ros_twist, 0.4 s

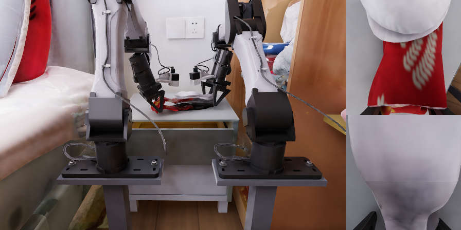R 449 -100 25, -15 28 -95, 92 39 -3, 71. L 369 102 27, 12 -31 -94, -92 -40 2, 55. Camera -416 13 285, 94 4 -35, 4 -100 -2

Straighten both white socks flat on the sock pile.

right_twist: {linear: {x: -0.001, y: 0.000, z: 0.000}, angular: {x: 0.01, y: 0.00, z: 0.00}}
right_gripper: {position: 0.072}
left_twist: {linear: {x: 0.000, y: 0.000, z: 0.000}, angular: {x: 0.00, y: 0.00, z: 0.00}}
left_gripper: {position: 0.014}
